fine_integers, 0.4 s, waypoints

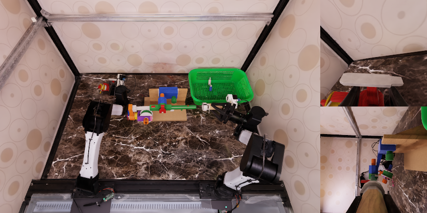R 347 -273 212, 48 87 0, 1 0 -100, 29. L 623 289 61, 86 50 -9, 38 -76 -53, 38. Camera -89 -15 912, 53 0 -85, 0 -100 0
34729,-27307,21197,-15353,3884,-4044,2885,62326,28910,6120,-19143,381,-15010,3828

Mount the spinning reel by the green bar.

34724,-27304,21213,-15355,3880,-4049,0,62428,29398,5902,-19153,515,-14880,3696
